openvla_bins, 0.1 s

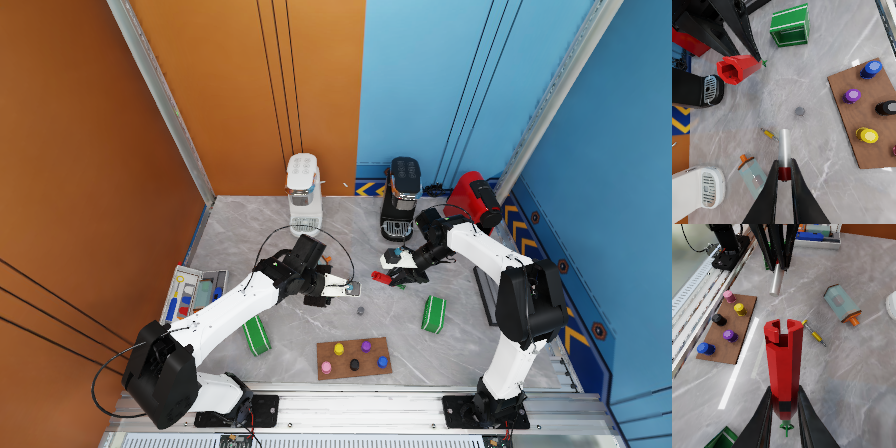R 156 156 843, -69 58 43, -24 -75 62, 24. L 2 177 798, 56 33 76, -15 94 -30, 13. Camera 877, 0 -64 -76

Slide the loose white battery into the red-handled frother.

128 128 128 128 128 128 1 130 124 124 136 126 140 0
